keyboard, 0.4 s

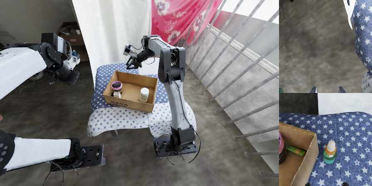R -59 447 557, -79 61 -9, -12 -2 99, 37. L -340 387 358, -32 86 40, 91 40 -13, 27. Camera 580, 3 80 59, 100 -4 0

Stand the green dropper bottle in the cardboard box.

R> a31 f12 s3 x1
